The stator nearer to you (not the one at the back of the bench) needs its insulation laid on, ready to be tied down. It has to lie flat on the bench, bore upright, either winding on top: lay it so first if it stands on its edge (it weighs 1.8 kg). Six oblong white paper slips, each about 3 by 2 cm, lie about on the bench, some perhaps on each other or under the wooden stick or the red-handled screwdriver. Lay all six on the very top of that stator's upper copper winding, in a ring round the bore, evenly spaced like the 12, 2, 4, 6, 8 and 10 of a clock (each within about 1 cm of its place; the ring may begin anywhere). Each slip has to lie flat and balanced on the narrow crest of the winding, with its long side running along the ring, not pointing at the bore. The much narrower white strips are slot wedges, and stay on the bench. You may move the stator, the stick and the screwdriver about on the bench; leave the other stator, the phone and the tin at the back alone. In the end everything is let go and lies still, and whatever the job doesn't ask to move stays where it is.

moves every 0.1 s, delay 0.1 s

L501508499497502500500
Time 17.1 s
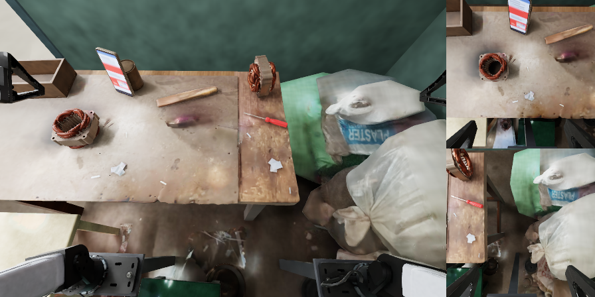C563 R589562305502588547600500496094 L412561311501587549600500497095

L503516498494504500500
L505530497490507500495
L507539496489508500495
L507537497490508500495
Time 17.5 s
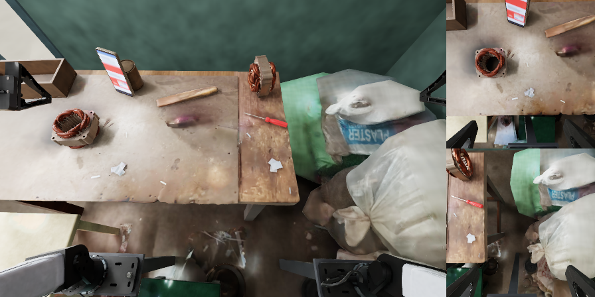C563 R589562305502588547600500496094 L412567310502590543600500494092

L508536498492508500495
L507535499494508501495
L508540498493508501495
L506528498496506501495
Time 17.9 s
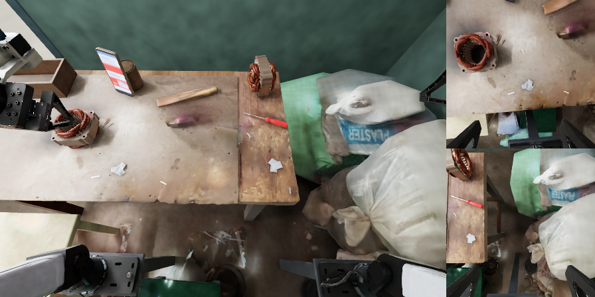C563 R589562305502588547600500496094 L415581309506595531599498487085

L505527499497506502495
L505530499496506502495
L507538497494507502495
L505528498495506501495
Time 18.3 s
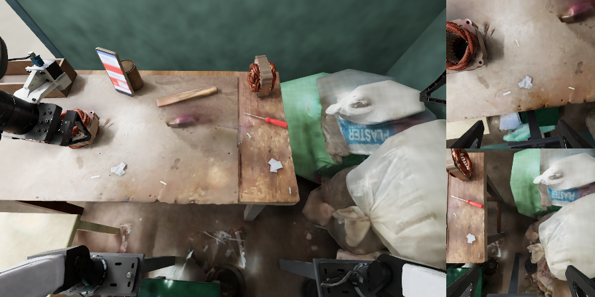C563 R589562305502588547600500496094 L417594307507597523598498480077

L505529499495506502495
L505533499495506502495
L507542496492507502495
L504532497494505502495
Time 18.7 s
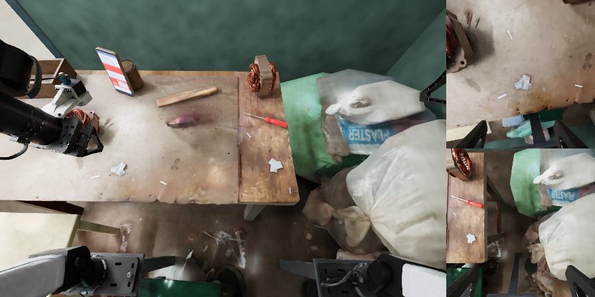C563 R589562305502588547600500496094 L419603306507598518597498476072

L504531499494506502495
L504533499495506502495
L506539497493507502495
L505533496493506502495
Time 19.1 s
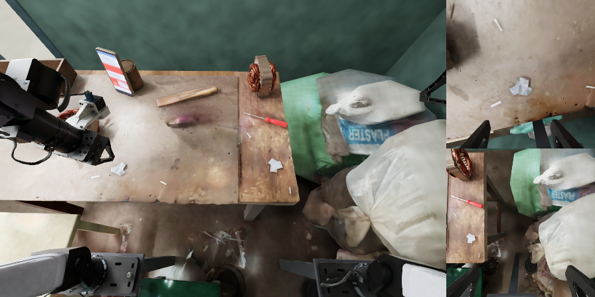C563 R589562305502588547600500496094 L421614305506599511595497470065

L503527499495505502495
L502522500496505502495
L501522498495505502495
L501520496494504502495
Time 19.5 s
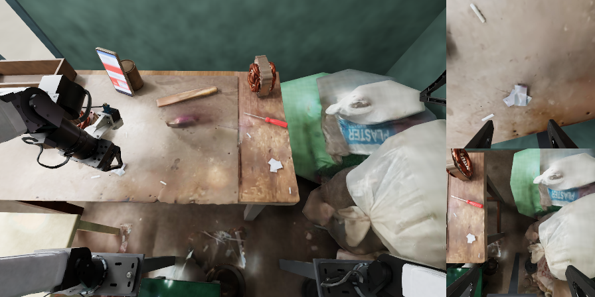C563 R589562305502588547600500496094 L422624305505600505594497466058

L501516496495504502495
L501512495496503501495
L501511495496503501495
L500510494495502501495
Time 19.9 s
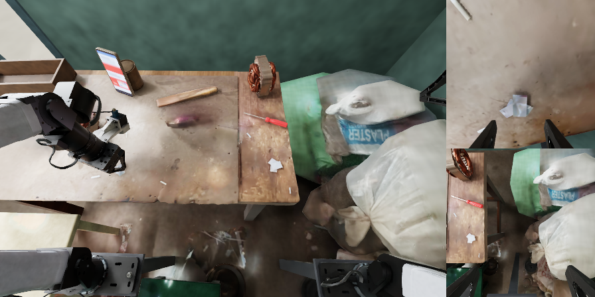C563 R589562305502588547600500496094 L422629305504600503593498463051

L500511494495503501495
L500511493495502501500
L500510493495502501500
L501507493496502501500
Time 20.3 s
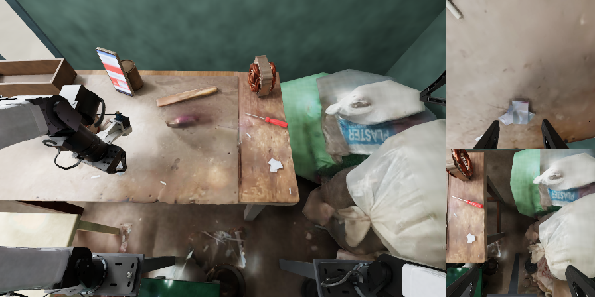C563 R589562305502588547600500496094 L422631305503600501592498462047

L501504494496502500500
L501502493497501500500
L500502493496501500500
L500502493496501500500
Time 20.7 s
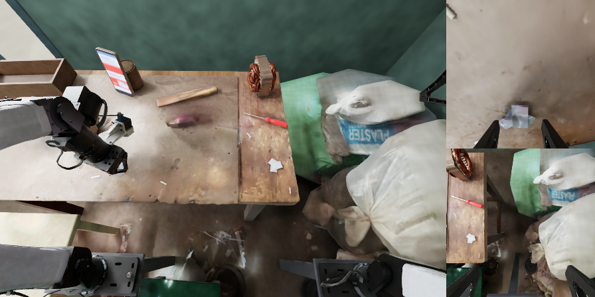C563 R589562305502588547600500496094 L422632306502600500592498461047

L500502493496501500500
L500501493496501500500
L500501493496501500500
L500501493496500500500
L500501493496500500500
L500501493496500500500
L500501493496500500500
L500501493496500500500
L500501493497500500500
L500500494
L500500496
L500500496
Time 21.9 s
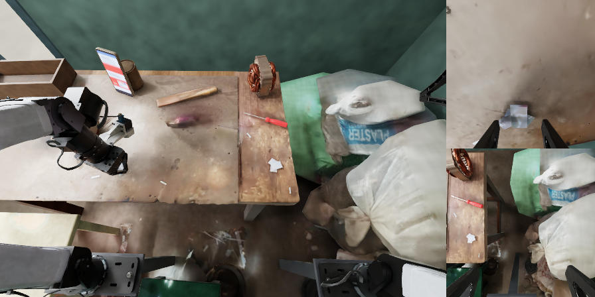C563 R589562305502588547600500496094 L422633305502600499592497461047

L500500496
L500500496
L500500496
L500500496
L500500497
L500500498
hold
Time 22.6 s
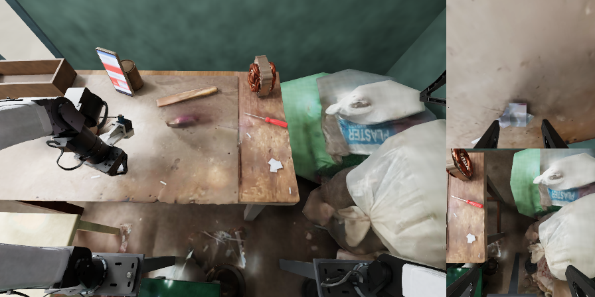C563 R589562305502588547600500496094 L422633304502600498592497461047

hold
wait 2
L500500500500500500495
L500500500500500500495
L500500500500500500495
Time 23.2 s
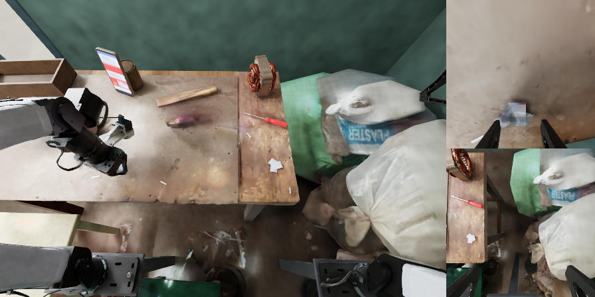C563 R589562305502588547600500496094 L422633304502600498592497461043

L500500500500500500495
L500500500500500500495
L500500500500500500495
hold
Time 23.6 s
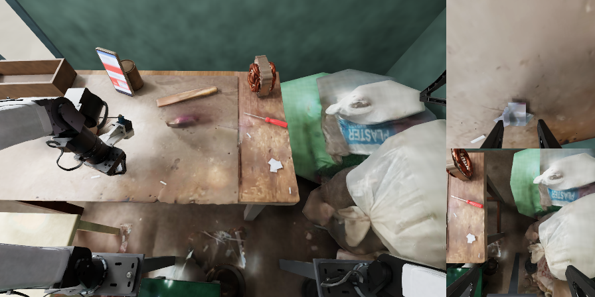C563 R589562305502588547600500496094 L422633304502600498592497461037

hold
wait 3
L500502500
L500505500
L500507500
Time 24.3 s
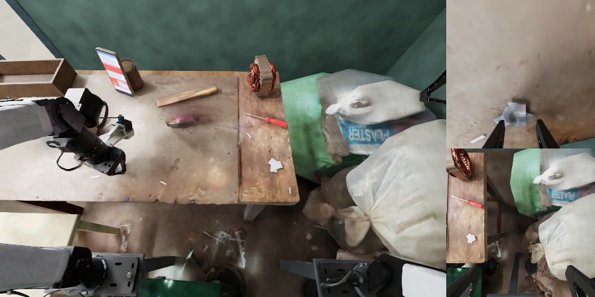C563 R589562305502588547600500496094 L422633304502600497592497461035

L500509502
L500507504
L500505506
L500504506502499500495
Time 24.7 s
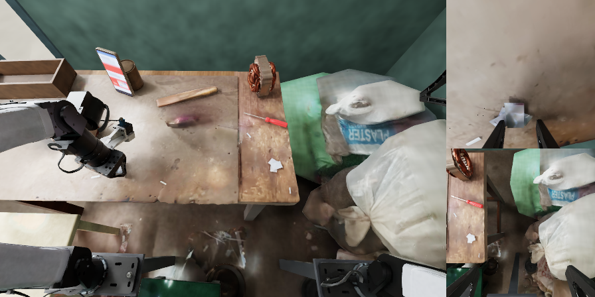C563 R589562305502588547600500496094 L422634302502600496592496461035

L500504506502499500495
L501504505501499500495
L501504505501499499495
L502504504501499499495
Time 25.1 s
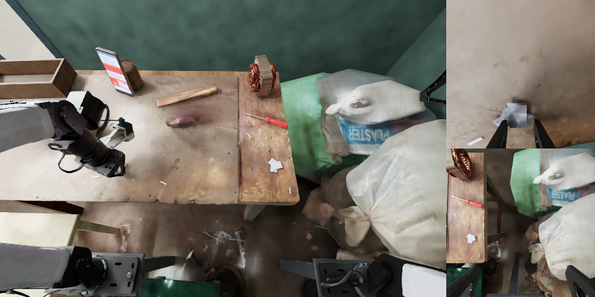C563 R589562305502588547600500496094 L422634303501600497592497461029

L502504504501500499495
L503504504501500498495
L503504504501499498495
L503504503501499498495
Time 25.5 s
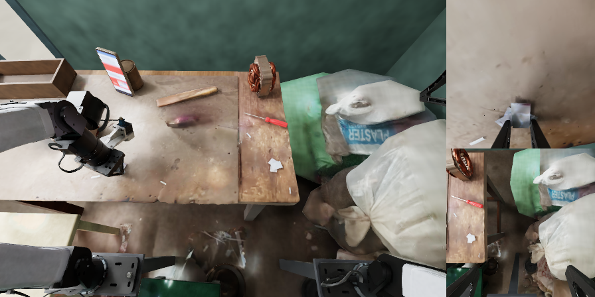C563 R589562305502588547600500496094 L421634303501600497592498461022

L503504503500499498495
L503504502500500498495
L503504502500500498495
L503504502500500498495
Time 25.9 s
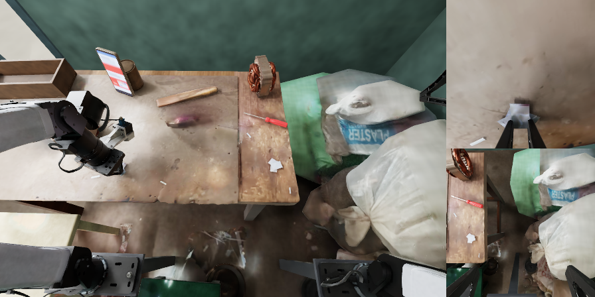C563 R590562305502588547600500496094 L421634303501600497592498461017

L503504502500499498495
L503504502500499498495
L503500502500499498508
L503497502
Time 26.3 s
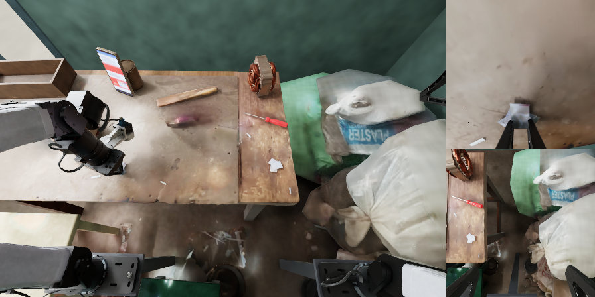C563 R590562305502588547600500496094 L421634303501600497592498461017

L503490503500494498500
L502484504500489498500
L499476509500482499500
L495471514501477499500
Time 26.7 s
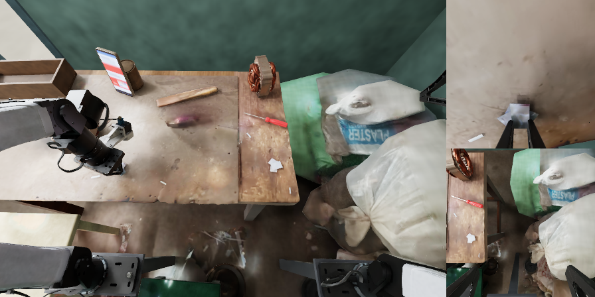C563 R590562305502588547600500496094 L422633303501600496594497465017

L488469521502474500500
L482471523501472500500
L479473525499471500500
L479475525498471500500
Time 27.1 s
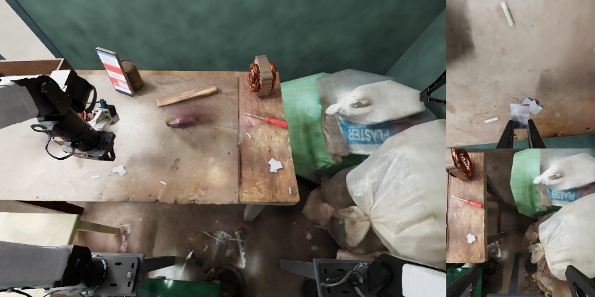C563 R590562305502588547600500496094 L418624310501600499599499487017

L478475524498472500500
L478475523498472500500
L477475523498472500500
L477475523498471500500
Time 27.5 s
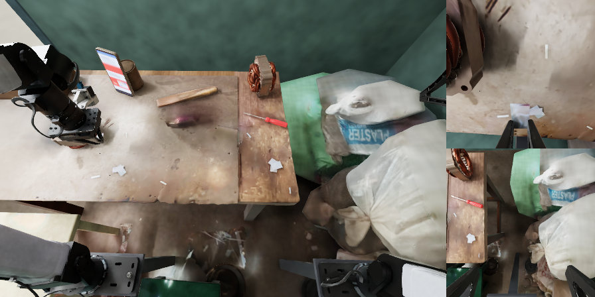C563 R590562305502588547600500496094 L411617320501600499599499514017

L477478523498471500500
L476480523498471500500
L475485524498471500500
L474488525498471500500
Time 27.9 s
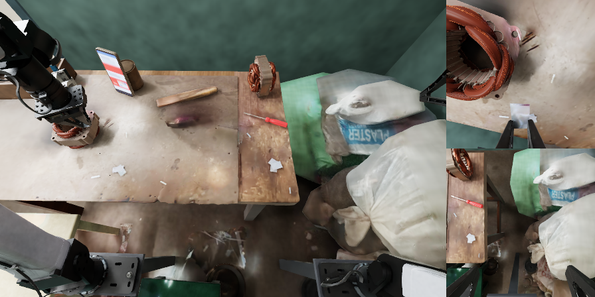C563 R590562305502588547600500496094 L403610331501600500590499543017

L475492524498472500500
L477493521498473500500
L483495514498479500500
L486498511498480500500
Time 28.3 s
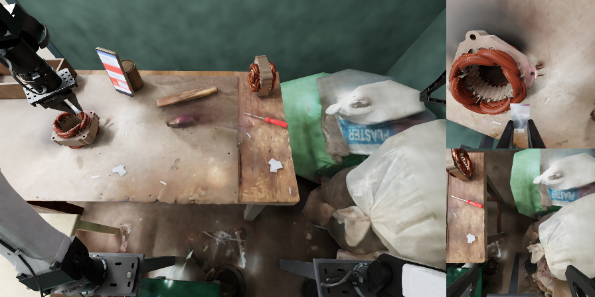C563 R590562305502588547600500496094 L397609339501600500579499561017

L488502508498481500500
L488503509499481500500
L490503506499485500500
L493503504500486500500
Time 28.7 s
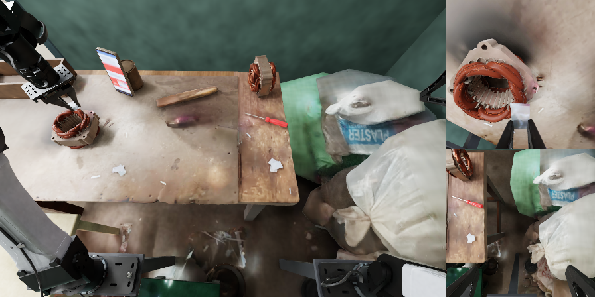C563 R590562305502588547600500496094 L394610342501600499568500573017

L495504502500486501500
L495506502500486501500
L495508503500486501500
L495510503501487501500
